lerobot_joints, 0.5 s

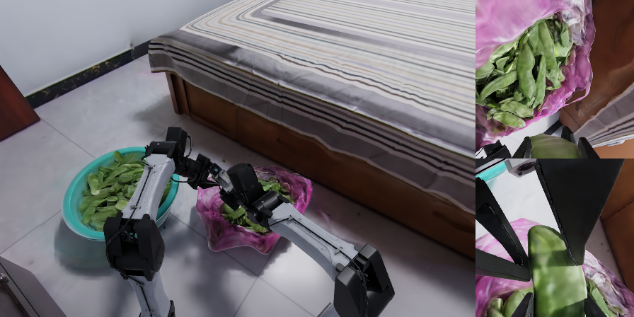R joints 40 92 75 -19 9 -21, 382 54 233, 71 39 -58, 66 -65 37, 39. L joints -3 107 104 -69 47 -58, 399 88 244, 18 -74 -65, 66 -39 63, 39. Camera -88 12 890, 67 2 -75, 2 -100 0
{"right_j1.pos": 39.7, "right_j2.pos": 91.8, "right_j3.pos": 75.0, "right_j4.pos": -19.5, "right_j5.pos": 9.4, "right_j6.pos": -20.8, "right_grip.pos": 42, "left_j1.pos": -2.8, "left_j2.pos": 107.0, "left_j3.pos": 103.9, "left_j4.pos": -68.6, "left_j5.pos": 47.0, "left_j6.pos": -58.2, "left_grip.pos": 42}

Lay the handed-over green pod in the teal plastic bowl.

{"right_j1.pos": 39.7, "right_j2.pos": 91.8, "right_j3.pos": 74.9, "right_j4.pos": -19.5, "right_j5.pos": 9.5, "right_j6.pos": -20.8, "right_grip.pos": 39, "left_j1.pos": -2.8, "left_j2.pos": 107.1, "left_j3.pos": 103.9, "left_j4.pos": -68.1, "left_j5.pos": 47.4, "left_j6.pos": -58.4, "left_grip.pos": 48}
